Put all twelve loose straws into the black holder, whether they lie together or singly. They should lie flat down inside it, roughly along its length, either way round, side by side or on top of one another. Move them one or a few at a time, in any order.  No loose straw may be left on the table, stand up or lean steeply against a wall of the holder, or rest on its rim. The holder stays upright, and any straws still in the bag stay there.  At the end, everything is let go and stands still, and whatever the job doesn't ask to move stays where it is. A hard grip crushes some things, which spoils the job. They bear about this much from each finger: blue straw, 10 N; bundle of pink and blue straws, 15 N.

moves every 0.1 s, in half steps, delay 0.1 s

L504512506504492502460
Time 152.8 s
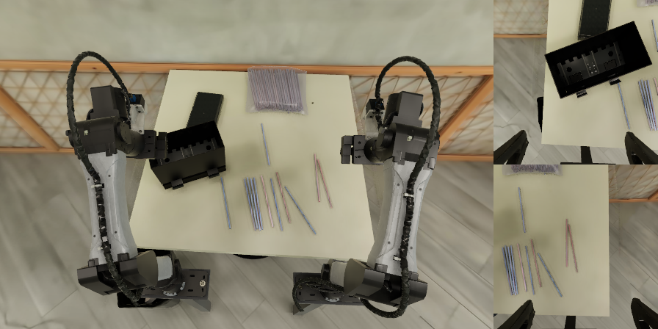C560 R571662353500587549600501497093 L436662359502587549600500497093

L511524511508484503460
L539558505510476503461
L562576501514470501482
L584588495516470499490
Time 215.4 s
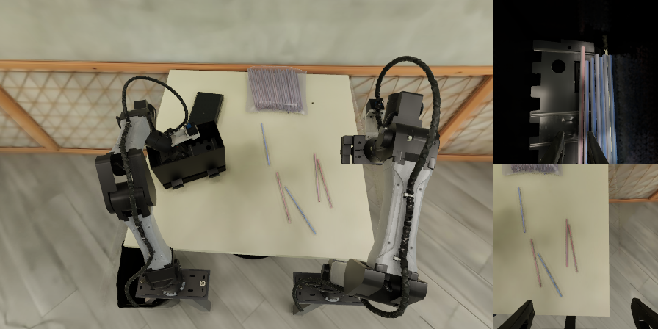C560 R571662353501587549600501497093 L449715387552584515531498405023

L498486502504500502500
L498472504508500503500
L498450504514500505500
L499434506519498506500
L497404506527496510500
L495382508531494511500
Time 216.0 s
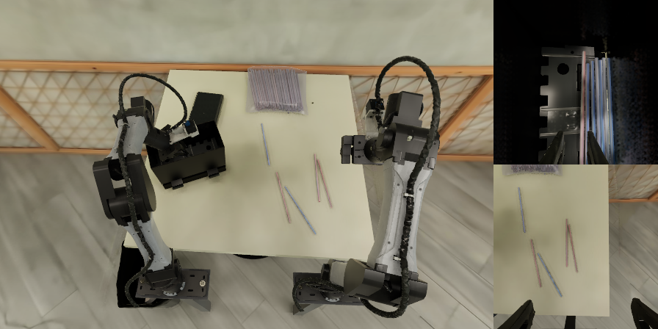C560 R571662353501587549600501497093 L448708387550584521531505405023

L498366518533480513500
L502360528531468513500
L544388550518440504513
L580418573508416497513
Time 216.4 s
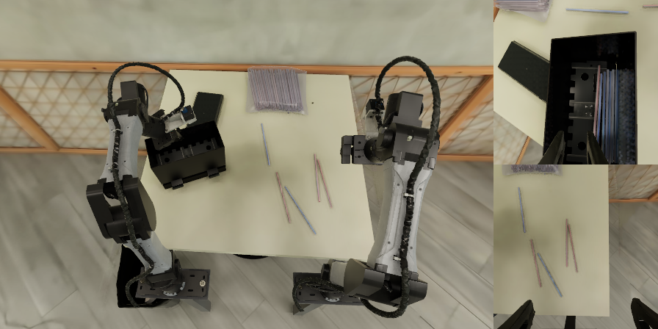C560 R571662353501587549600501497093 L449687389541582540538524411026

L616466587499404488507
L624494592498398482500
L618530594498396478500
L615556597498396476500
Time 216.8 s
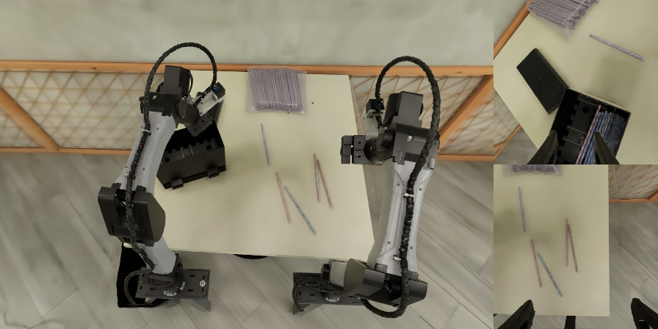C560 R571662353501587549600501497093 L471678396526582551566523428036

L614576593500400476500
L614580591504404474500
L609590583510408471500
L605598579514410471500
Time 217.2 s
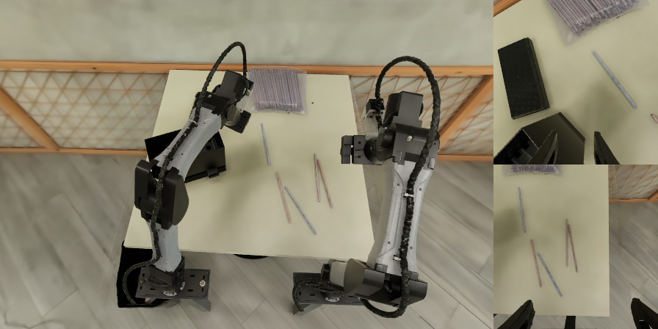C560 R571662353501587549600501497093 L493691404511584553590514459036

L594614570518416470500
L588626567522420472500
L569634552522434476500
L554632548522444480500
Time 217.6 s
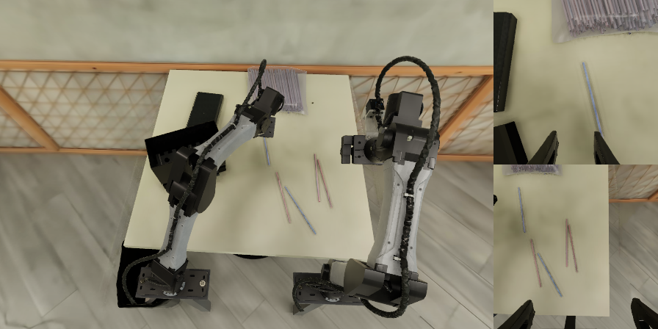C560 R571662353501587549600501497093 L510711410500583556600506492036

L533616537519462486500
L516612527513474493500
L502598518508484499500
L497584514506490503500
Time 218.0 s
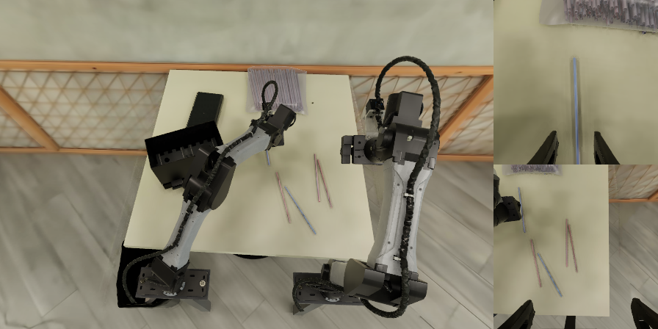C560 R571662353501587549600501497093 L516727412495580559600500508036

L497568510506492503500
L495558508504494504500
L495556506504494504500
L494558504502496506500
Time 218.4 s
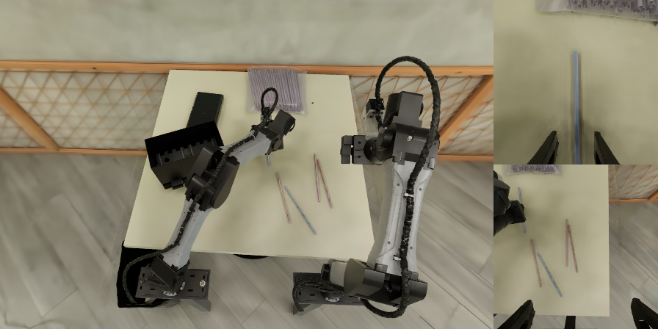C560 R571662353501587549600501497093 L516732413495580560600499510036

L492556503502496506500
L492552503501496506500
L494546504501496506500
L495542506502496506500
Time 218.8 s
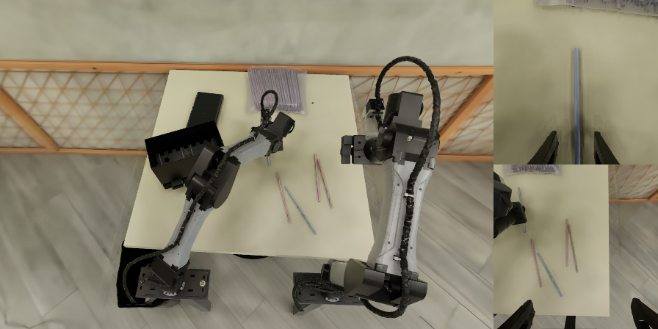C560 R571662353501587549600501497093 L515734412495580560600499510036

L495540506502496506500
L495538506502496506500
L494534504502496506500
L496522500
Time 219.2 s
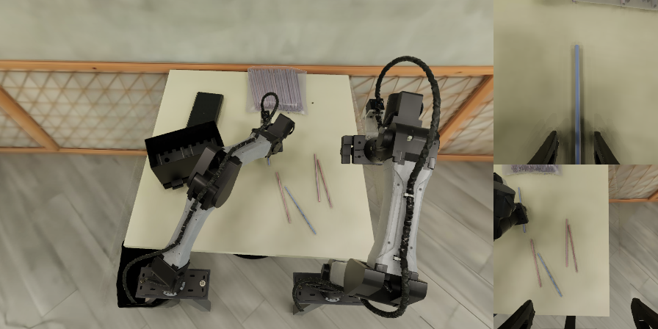C560 R571662353501587549600501497093 L515736413493580560599500510036

L496512498
L496512496
L496512494
L496512494
